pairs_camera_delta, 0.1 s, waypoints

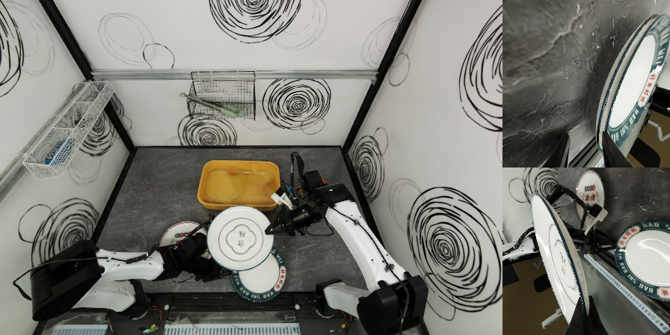R 56 190 678, -81 47 35, 56 47 68, 3. L -92 376 804, 71 49 51, 71 -47 -53, 30. Camera 883, 1 -65 -76

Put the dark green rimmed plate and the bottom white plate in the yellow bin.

R: position x=+0 y=+0 z=-1 grip=-3 | L: position x=+26 y=-5 z=+6 rotation rx=+1.3 ry=+1.0 rz=-2.6 grip=-1
